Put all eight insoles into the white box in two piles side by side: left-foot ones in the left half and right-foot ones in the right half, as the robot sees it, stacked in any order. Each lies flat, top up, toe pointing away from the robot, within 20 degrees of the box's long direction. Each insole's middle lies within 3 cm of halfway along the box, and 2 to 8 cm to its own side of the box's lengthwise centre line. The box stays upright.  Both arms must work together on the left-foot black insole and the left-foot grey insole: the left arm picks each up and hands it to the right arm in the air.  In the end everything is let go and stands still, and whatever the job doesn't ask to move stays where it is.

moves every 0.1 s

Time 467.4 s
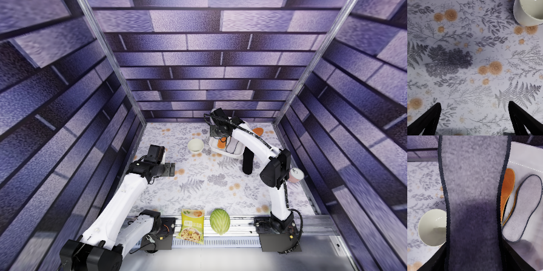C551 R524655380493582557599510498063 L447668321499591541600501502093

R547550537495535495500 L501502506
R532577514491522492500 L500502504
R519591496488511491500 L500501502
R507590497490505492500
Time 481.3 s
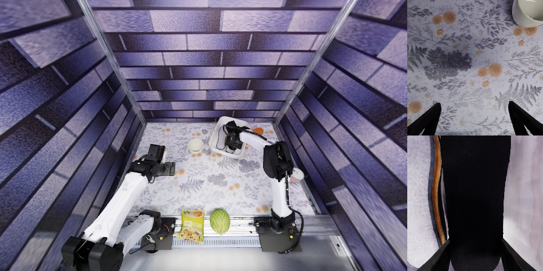C551 R555691379512593535594501465063 L447668322499591541600501501093

R500503499500500500516
R500505499500500500516
R500487499500500500510
R500468499
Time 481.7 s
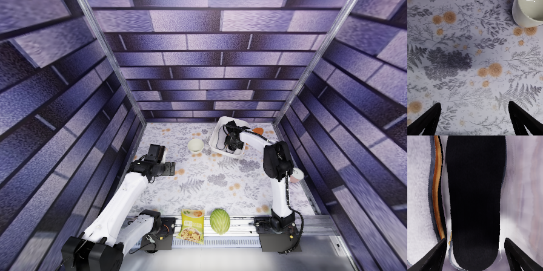C551 R555690379512593535594501465078 L447668322499591541600501501093

R502442500
R504425500
R521426504500497498495
R537438506499494495495
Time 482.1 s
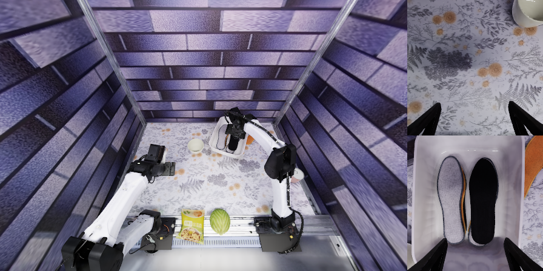C551 R554663385509590544594507466076 L447668322499591541600501501093

R559468514498491493495
R571490523499488492495
R573509531500485492495
R568512539503482494495
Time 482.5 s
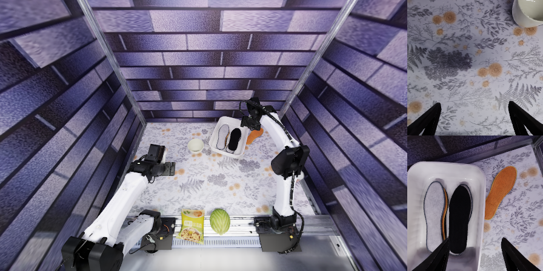C551 R578654392512587547596502471069 L447668322499591541600501501093

R561513547506479495495
R558517553508478496495
R547542549504480498495
R537566542500482499495
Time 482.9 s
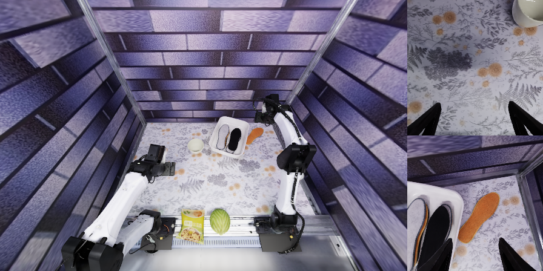C551 R600655404509583555599500483062 L447668322499591541600501501093

R516584528495485500495
R502593519493489501495
R493583511493492502495
R493568511495494502495
